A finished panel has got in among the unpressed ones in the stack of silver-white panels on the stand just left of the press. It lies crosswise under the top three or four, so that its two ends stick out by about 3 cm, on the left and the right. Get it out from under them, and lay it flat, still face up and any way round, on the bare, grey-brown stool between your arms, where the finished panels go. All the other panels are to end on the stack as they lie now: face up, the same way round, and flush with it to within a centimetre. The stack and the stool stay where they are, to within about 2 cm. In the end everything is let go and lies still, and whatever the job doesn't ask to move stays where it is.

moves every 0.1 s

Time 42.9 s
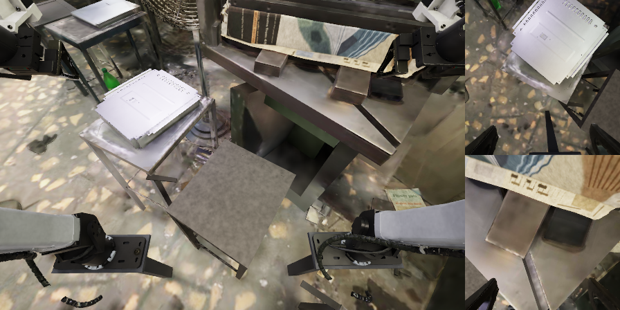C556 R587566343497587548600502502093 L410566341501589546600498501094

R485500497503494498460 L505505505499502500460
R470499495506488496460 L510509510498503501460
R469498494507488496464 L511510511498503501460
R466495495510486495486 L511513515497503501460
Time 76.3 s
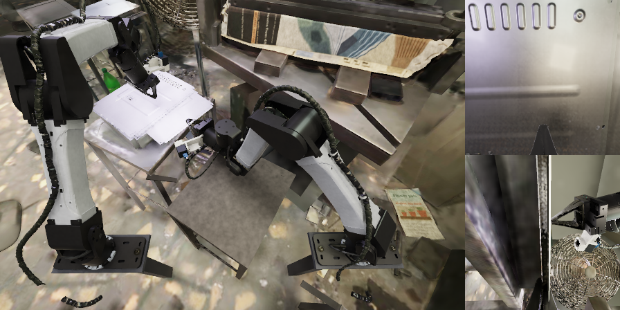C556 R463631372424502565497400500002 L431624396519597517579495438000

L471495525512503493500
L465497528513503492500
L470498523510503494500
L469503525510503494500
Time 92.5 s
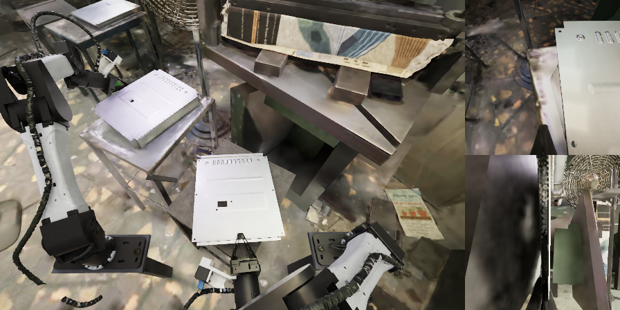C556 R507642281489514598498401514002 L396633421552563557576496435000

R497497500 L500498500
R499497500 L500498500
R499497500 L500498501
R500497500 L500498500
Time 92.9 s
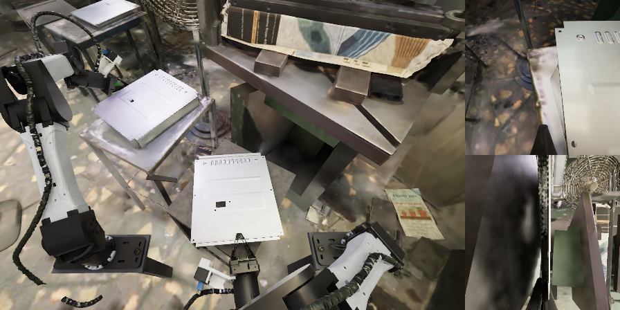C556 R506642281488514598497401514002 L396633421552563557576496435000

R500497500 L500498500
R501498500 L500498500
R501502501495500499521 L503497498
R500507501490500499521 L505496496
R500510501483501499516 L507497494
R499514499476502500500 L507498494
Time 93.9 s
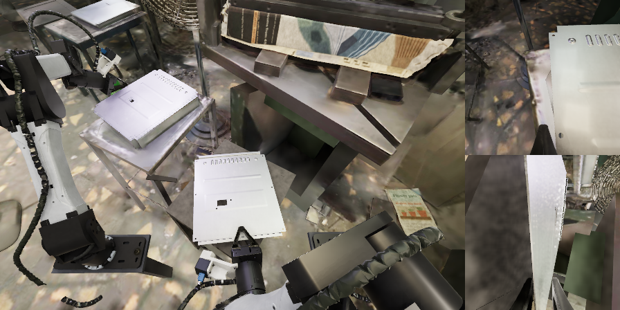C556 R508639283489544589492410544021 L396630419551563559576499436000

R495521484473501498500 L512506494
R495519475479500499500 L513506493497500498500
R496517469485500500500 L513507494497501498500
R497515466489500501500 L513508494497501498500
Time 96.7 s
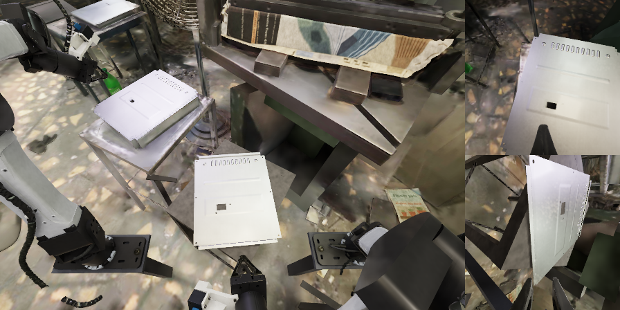C556 R508634265491563577491423563022 L401601391533572561590496456000

L502505488495496500500
L502504488495496500500
L502504490496497500500
L500505493496497499500
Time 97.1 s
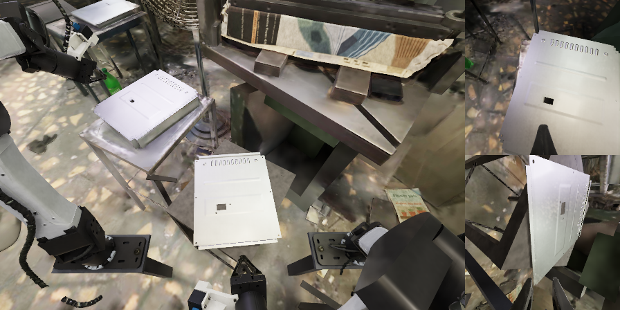C556 R508634265491563577491423563022 L401600389531573560591496458000

L500507496497498499500
L500508497497499499500
L500508497497499499500
L500508497497499499500
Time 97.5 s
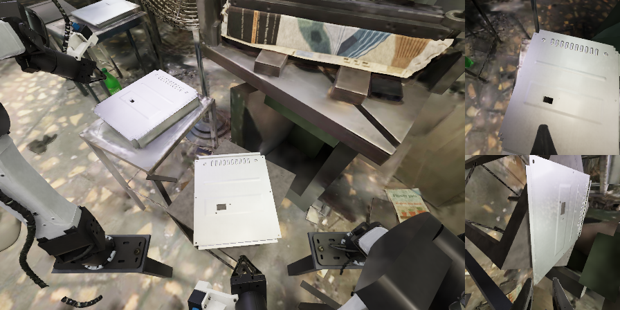C556 R508634265491563577491423563022 L401600389531574560591495459000

L500507497
L500506498
L500504499
L500503500
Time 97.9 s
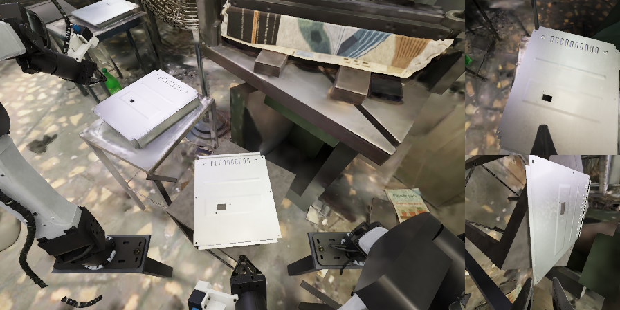C556 R508634265490563577491422562022 L402601388531575559591494460000

L500503500
L500503500
L500503500
L500502501
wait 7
L500507515501502500500
L500512528503505499500
L501512534504506499500
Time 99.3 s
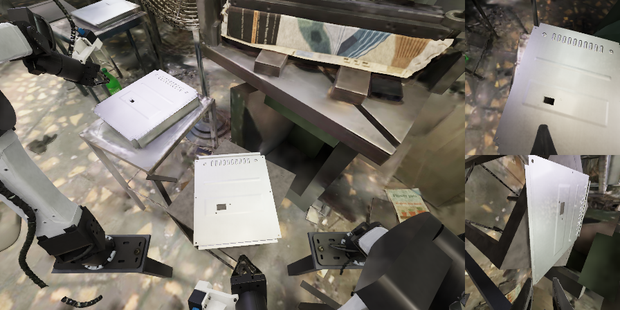C556 R508634265490563577491422562022 L401606392532576557591492459000

L502510538507507499500
L503505541510509499500
L503500540511509499500
L503503542512511499500
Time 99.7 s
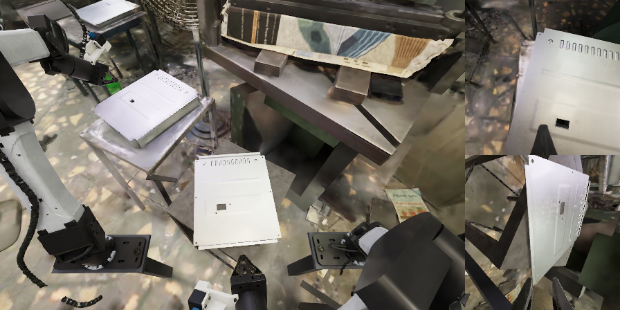C556 R508634265490563577491422562022 L401612402537574557589491455000

L504506542512512498500
L504505538511511498500
L505509538512512498500
L505510538512514497500
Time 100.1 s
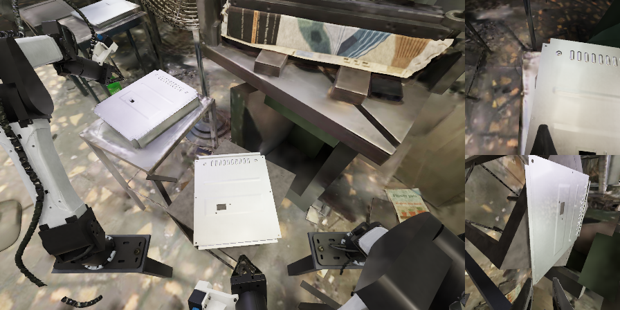C556 R508634265490563577491422562022 L401618414543569558585492447000

L505507536512513498500
L505512534511512498500
L505517529508511497500
L505515526507509498500
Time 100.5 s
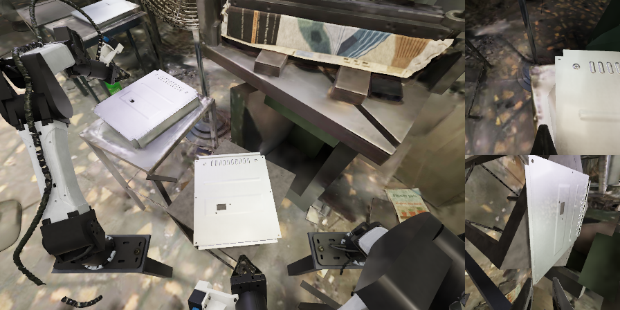C556 R508634265490563577491422562022 L400625426548563561580497440000

L506515515504507498500
L507513503502506498500
L507508500503505498500
L506506501504504499500
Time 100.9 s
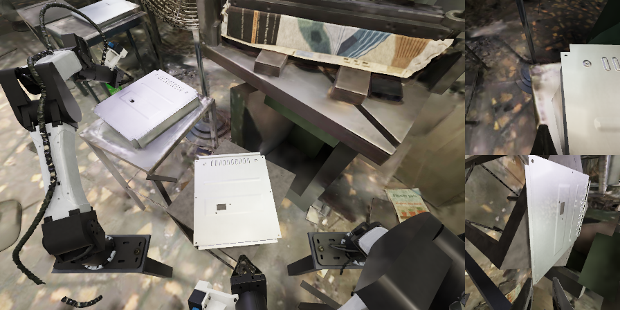C556 R508634265490563577491422562022 L400630428550563559578496438000

L509506498503504499500
L511504495503503499500
L513497495504503499500
L516493492503503499500
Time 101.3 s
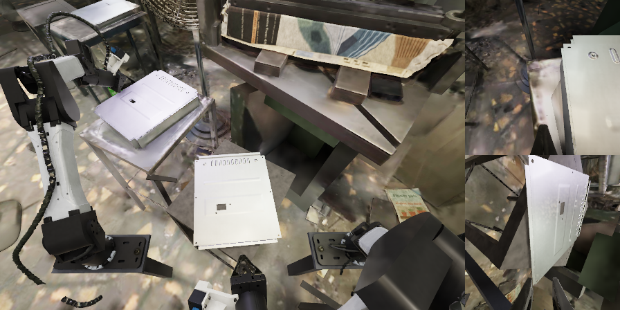C556 R508634265490563577491422562022 L401633427550562560578497438000

L518492491502503499500
L520493490500503498500
L522494490499503498500
L524495490498503498500
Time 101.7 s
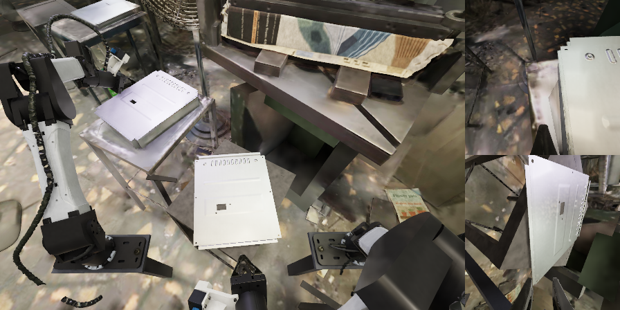C556 R508634265490563577491422562022 L401633426549560563578501438000

L527495491497503497500
L530496491496504496500
L532497491496504496500
L533498491496504496500
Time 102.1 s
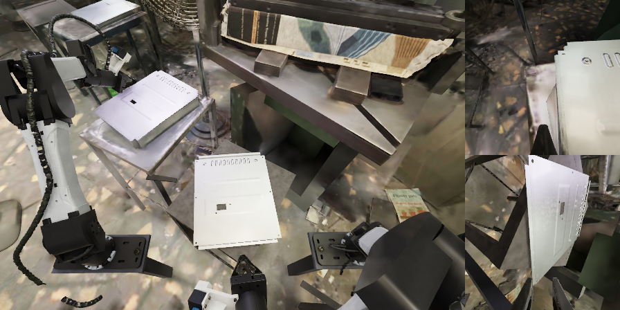C556 R508634265490563577491422562022 L403631426548560564579503438000

L532500490496504496500
L532501490495504495500
L530502490494504495500
L528503489494505495500
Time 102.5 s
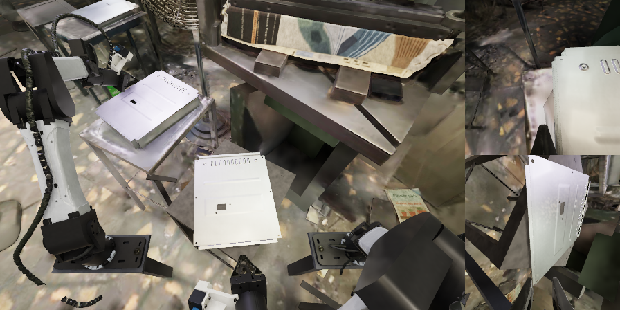C556 R508634265490563577491422562022 L405630426548559565579504439000

L515504491494505495500
L504504494494505495500
L496502497494505495500
L488502501496504496500
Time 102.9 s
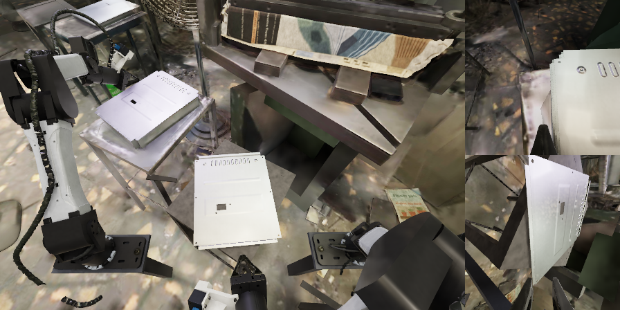C556 R508634265490563577491422562022 L406630427550561562578499437000

L488491498497503497500
L487479494499503498500
L492465481499501499500
L497456470499500499500
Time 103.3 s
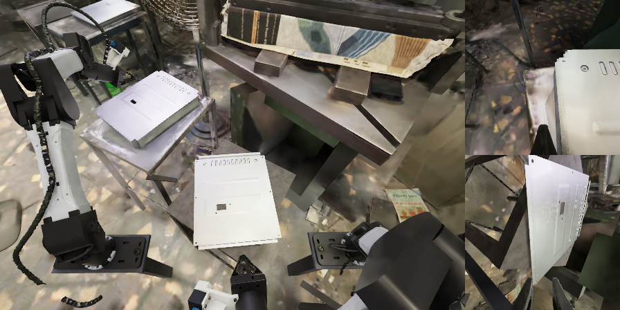C556 R508634265490563577491422562022 L403629425552563558577495437000

L502450458498497500500
L501436456501494502500
L499434455501491504500
L496440456501489505500
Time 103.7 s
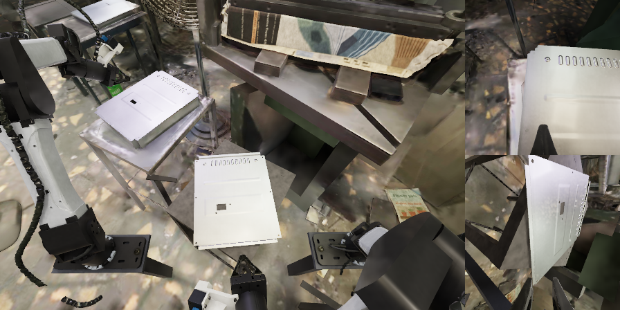C556 R508634265490563577491422562022 L406616410549567556580491441000

L495452459499488505500
L494464463498488504500
L494471468498489503500
L494480477499492502500
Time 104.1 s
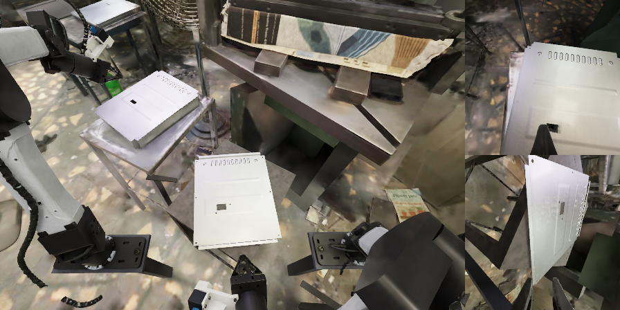C556 R508634265490563577491422562022 L407606399541570559586493449000

L495482480499493502500
L495482482499493502500
L496482480499494502500
L497479482500494502500
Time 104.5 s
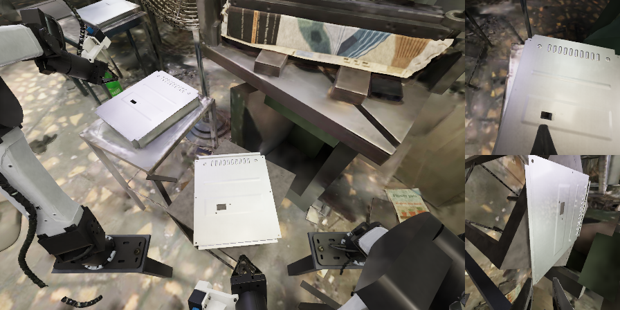C556 R508634265490563577491422562022 L406605394537572558588492454000

L497480484501495502500
L497483486501496501500
L498485487500496501500
L498485487500497501500
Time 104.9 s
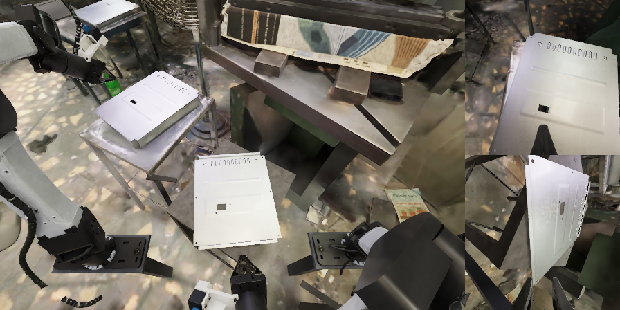C556 R508634265490563577491422562022 L406603391535573558590492457000

L498485486500497501500
L499485488501497501500
L498486491502498501500
L498488494502498501500
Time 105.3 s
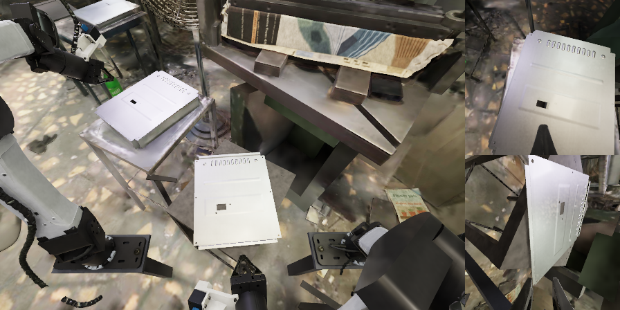C556 R508634265490563577491422562022 L406602389534574558591492458000

L498489495
L498489495
L498489495
L499489496
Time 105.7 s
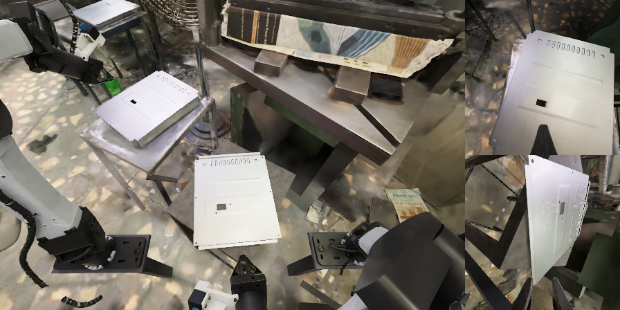C556 R508634265490563577491422562022 L406600388533574559591492459000

L498492498
L498497499
L498501499
L498502500
L498502500
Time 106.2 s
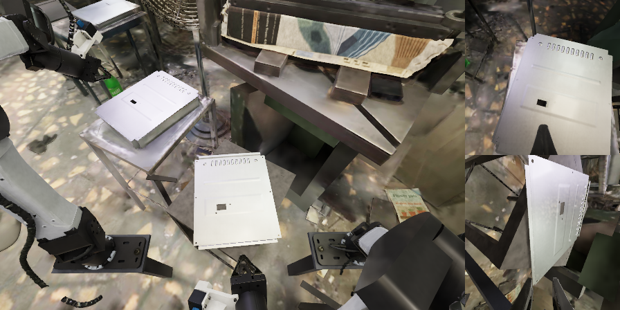C556 R508634265490563577491422562022 L406598388532573560591493459000

hold
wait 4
L512505492497493500540
L523509483494486499540
L521505484495487500540
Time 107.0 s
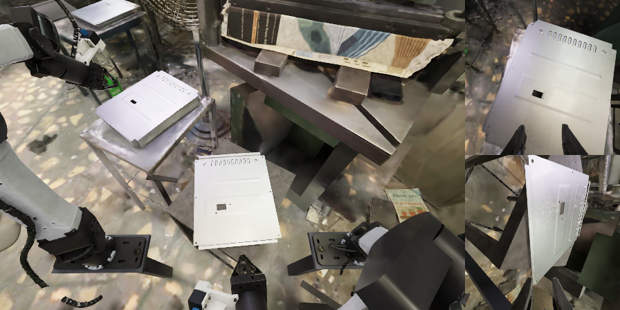C556 R508634265490563577491422562022 L409603383529578556594489467042

L526497488497484500540
L523495490497480501540
L526503484494476500529
L528505483493474500512
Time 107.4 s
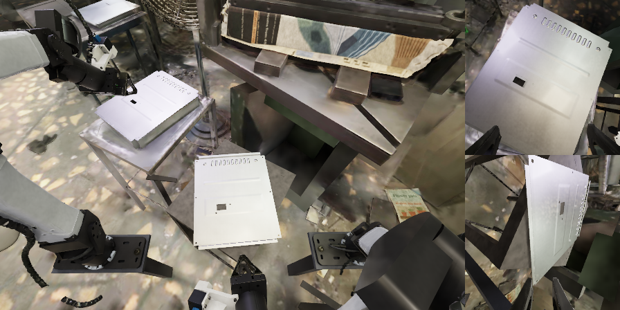C556 R508634265490563577491422562022 L419604377519582554598488483090

L524507484493472499505
L521508484492470499500
L519510483491470499500
L518511481490470500500
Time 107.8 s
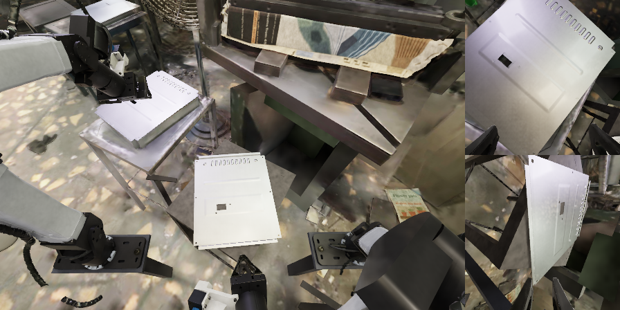C556 R508634265490563577491422562022 L428607372508586550599486508092

L516513480490470500500
L515515480489470500500
L513517481489470500500
L512519483488470500500
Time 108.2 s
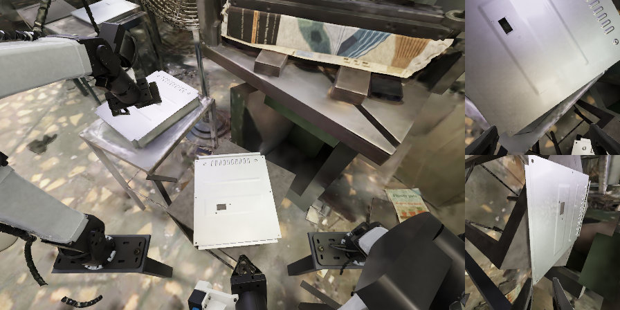C556 R508634265490563577491422562022 L435611366498591540593487534092

L511519486488470501500
L511517488489470501500
L510517488489471501500
L509518487489471501500
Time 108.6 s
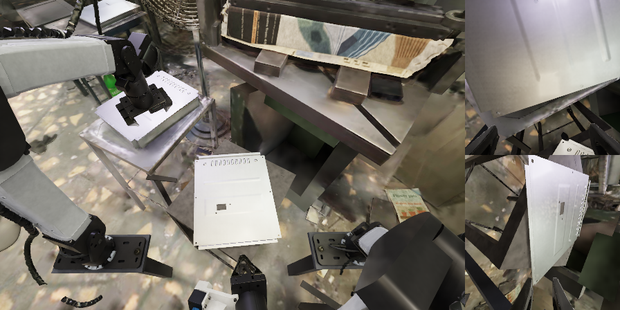C556 R508634265490563577491422562022 L439617363490596528580491559092

L509524486489474501500
L509530485490477502500
L506532488493484503500
L503531492495490503500
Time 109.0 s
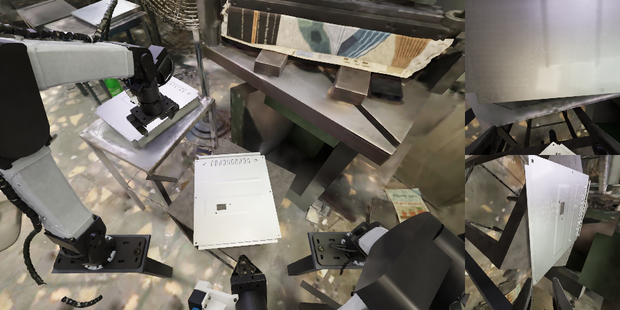C556 R508634265490563577491422562022 L442625360487598517566496575092

L499529495497495503500
L497528499498498503500
L494521503499499503500
L492515507499500503500
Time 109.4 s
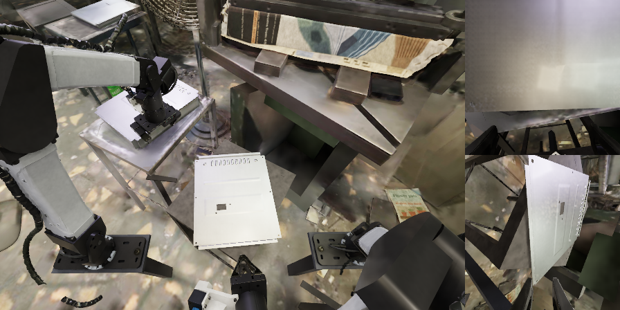C556 R508634265490563577491422562022 L442631359486598516564497577092

L490510507499500503500
L487508508498500503500
L487506508498501503500
L489505508498502503500
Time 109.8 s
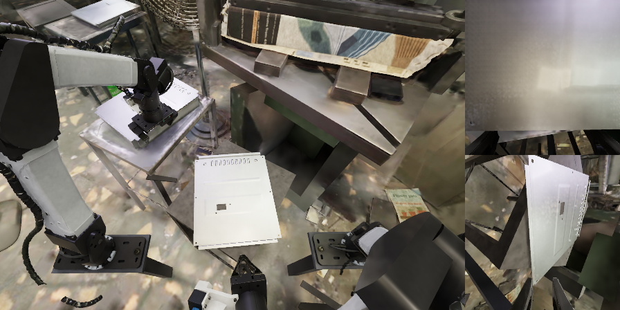C556 R508634265490563577491422562022 L439632361485598515562497578092

L490503509499503503500
L491503510499503503500
L489503512499502503500
L488503513500502503500
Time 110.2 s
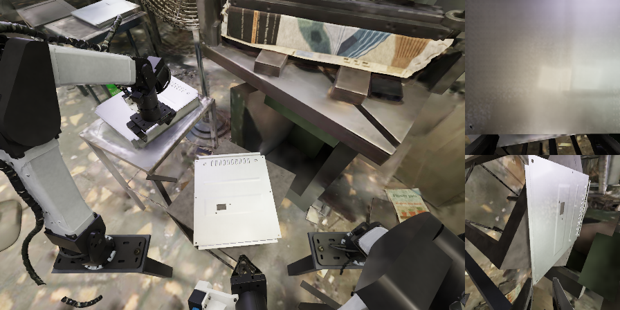C556 R508634265490563577491422562022 L437633362486598514563498577092

L486502514500502503500
L485502515501501504500
L483502517501501504500
L481502519502501505500
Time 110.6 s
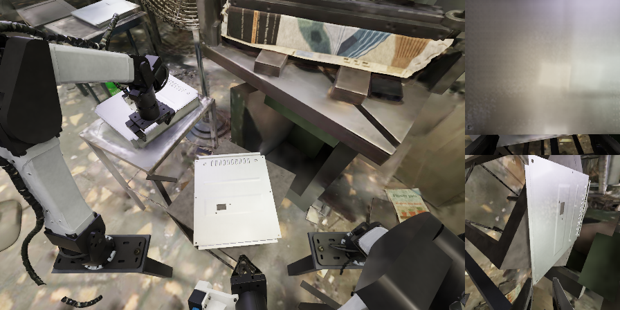C556 R508634265490563577491422562022 L437633362489599512565498576092

L482502519503500506500
L482502518504500507500
L493502509505499507500
L505502499505499507500
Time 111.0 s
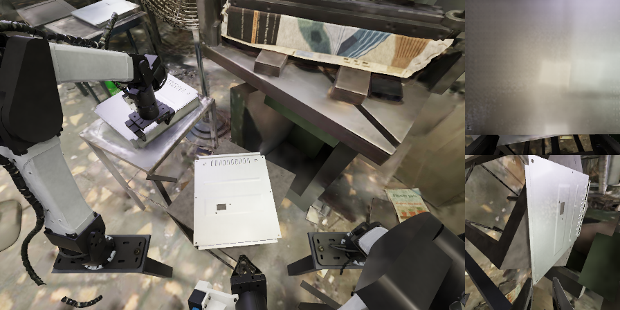C556 R508634265490563577491422562022 L437633362490599511565498576092

L507502497505499507500
L506480496504499507500
L506455497504499505500
L500435498505503504500
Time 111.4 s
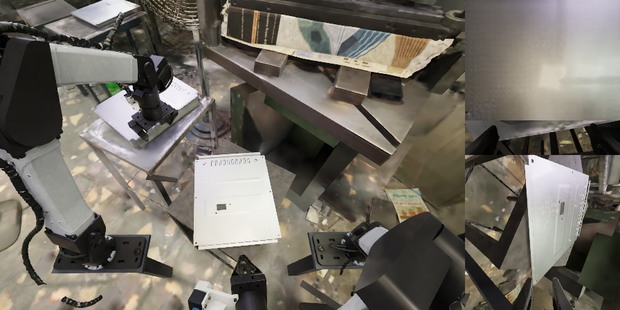C556 R508634265490563577491422562022 L439629362487598515564497577092

L496425496505508505500
L486429486502512506500
L478436478500514507500
L469443471498515507500
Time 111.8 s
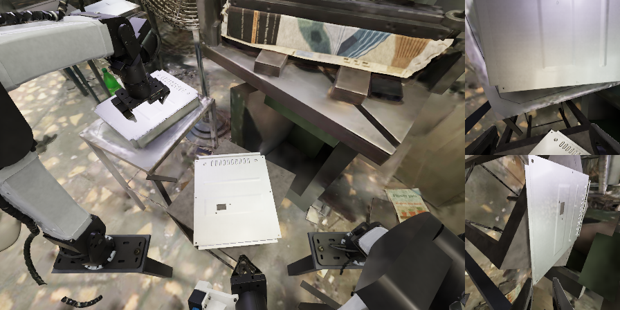C556 R508634265490563577491422562022 L437607361488596524570492571092

L462446469499515507500
L457450467499515507500
L457454466500515506500
L471469475499513505500
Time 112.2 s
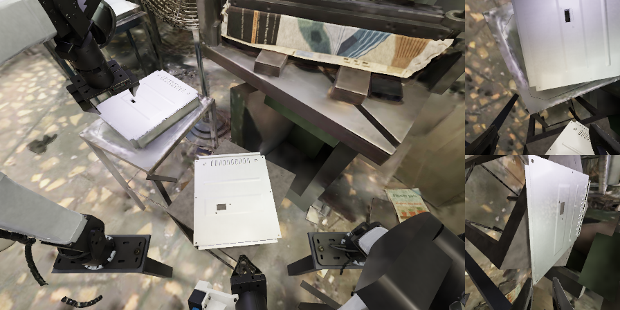C556 R508634265490563577491422562022 L424592352486595527576493564092

L487483485498510503500
L499494494497508502500
L503499498497506501500
L503498499498505501500
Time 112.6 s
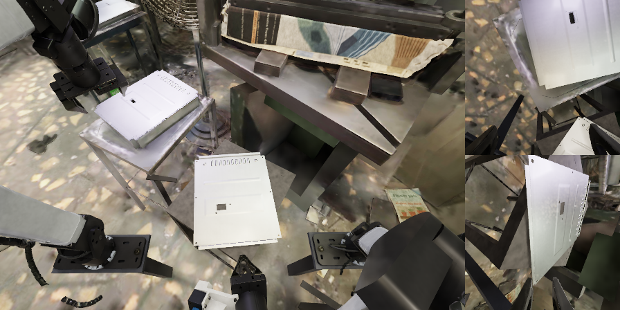C556 R508634265490563577491422562022 L421590349486595527580495560092

L503498500498504501500
L502498501499503501500
hold
L501502500
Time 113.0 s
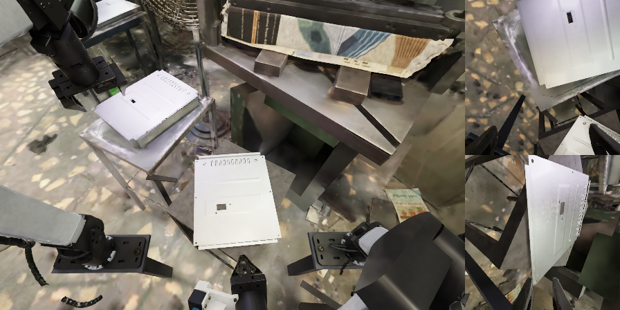C556 R508634265490563577491422562022 L421589349486595526581496558092

L501502500
hold
hold
hold
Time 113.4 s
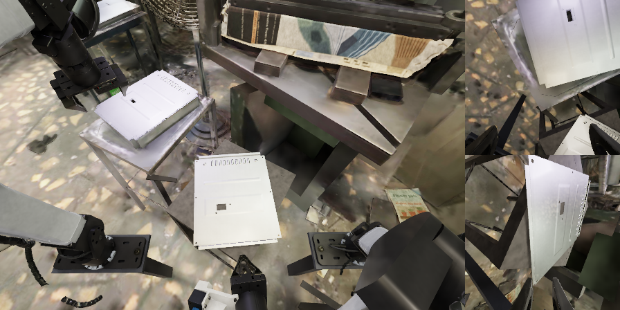C556 R508634265490563577491422562022 L422589349486596526582496558092

hold
hold
hold
hold
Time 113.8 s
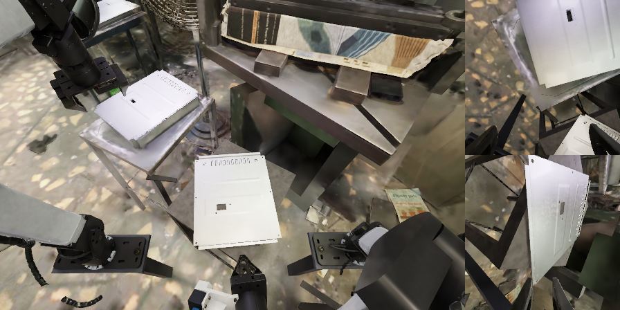C556 R508634265490563577491422562022 L422589349486596526582496558092

hold
hold
hold
hold
